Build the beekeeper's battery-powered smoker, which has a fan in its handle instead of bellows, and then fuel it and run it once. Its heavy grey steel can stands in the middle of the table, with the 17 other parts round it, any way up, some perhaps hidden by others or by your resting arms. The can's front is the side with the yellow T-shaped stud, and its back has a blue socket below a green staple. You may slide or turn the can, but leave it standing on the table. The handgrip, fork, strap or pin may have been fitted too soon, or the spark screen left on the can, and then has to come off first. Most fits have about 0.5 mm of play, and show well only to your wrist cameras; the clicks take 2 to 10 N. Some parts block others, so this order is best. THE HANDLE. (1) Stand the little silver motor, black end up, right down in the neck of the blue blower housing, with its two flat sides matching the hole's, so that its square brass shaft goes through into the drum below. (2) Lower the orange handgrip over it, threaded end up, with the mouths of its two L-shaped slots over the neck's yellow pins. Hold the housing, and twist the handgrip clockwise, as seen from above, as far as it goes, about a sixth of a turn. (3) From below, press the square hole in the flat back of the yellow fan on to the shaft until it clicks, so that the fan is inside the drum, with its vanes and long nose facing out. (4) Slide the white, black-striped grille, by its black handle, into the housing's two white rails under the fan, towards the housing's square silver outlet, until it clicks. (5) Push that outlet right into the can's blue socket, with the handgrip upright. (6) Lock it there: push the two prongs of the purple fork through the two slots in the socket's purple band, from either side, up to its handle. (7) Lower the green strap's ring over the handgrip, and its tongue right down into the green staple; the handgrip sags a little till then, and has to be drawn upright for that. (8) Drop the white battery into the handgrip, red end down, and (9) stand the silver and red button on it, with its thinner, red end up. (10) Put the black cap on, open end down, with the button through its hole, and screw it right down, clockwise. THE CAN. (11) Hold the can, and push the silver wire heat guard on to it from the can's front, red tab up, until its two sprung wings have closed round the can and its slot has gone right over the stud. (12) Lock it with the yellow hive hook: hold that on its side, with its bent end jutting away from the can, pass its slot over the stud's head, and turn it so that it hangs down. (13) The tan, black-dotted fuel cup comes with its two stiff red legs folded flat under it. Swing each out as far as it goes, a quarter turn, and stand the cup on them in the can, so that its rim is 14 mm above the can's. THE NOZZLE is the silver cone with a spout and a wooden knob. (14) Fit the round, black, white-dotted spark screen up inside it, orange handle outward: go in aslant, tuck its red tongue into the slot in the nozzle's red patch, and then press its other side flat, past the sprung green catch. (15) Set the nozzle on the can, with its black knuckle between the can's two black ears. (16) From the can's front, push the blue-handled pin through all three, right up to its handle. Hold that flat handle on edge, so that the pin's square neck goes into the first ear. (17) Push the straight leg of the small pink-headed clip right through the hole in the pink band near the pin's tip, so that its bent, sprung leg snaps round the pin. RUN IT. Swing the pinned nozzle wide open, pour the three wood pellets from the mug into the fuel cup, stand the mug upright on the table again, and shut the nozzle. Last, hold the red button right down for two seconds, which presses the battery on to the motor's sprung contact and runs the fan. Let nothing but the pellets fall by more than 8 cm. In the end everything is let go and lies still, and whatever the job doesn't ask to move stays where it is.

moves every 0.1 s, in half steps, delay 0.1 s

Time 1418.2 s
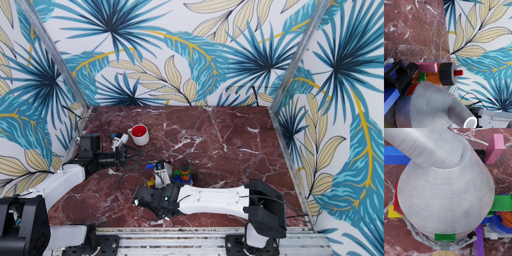C551 R475685327488575565598498521016 L452672348595523519525404492094

R502508496 L502508483489504496500
R502508496 L502508483489504496500
R502508496 L502508483491504495500
R502508496 L502508483491504495500
R502506496 L500508484492504496500
R502508496 L500508487492502496500
R502506496 L501506489493502498500
R502506499 L500506490493502498500
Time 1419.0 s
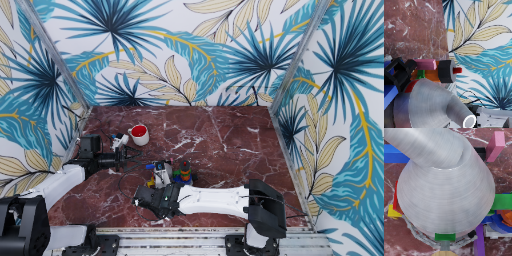C551 R475686327487575565598498521016 L452672347596523518524403492094

R502504499 L500506490493502498500
R502504499 L500506490493502498500
R502504499 L500506490493502498500
R502504499 L500506490493502498500
L501506492493502498500
L499506493
L499504493
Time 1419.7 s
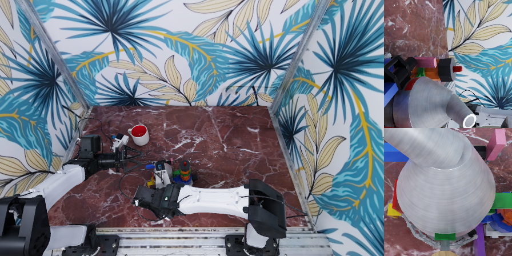C551 R475686327487575565598498521016 L452672347596523518524403494094

L499504493
L501504494
L499504496
L499504496
L499504496
